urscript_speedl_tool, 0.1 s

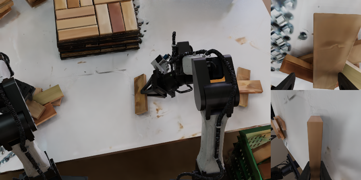R 35 1078 632, -76 65 -1, 65 76 1, 15. L -364 1047 555, 7 100 5, 46 -8 89, 70. Camera 1112, 0 86 51, 100 0 0

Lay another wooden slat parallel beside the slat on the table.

speedl(in_tool([0.000, 0.000, 0.000, 0.00, 0.00, 0.00]), a=5) # right
rq_move(255) # right
speedl(in_tool([0.000, 0.000, 0.000, 0.00, 0.00, 0.00]), a=5) # left
rq_move(64) # left
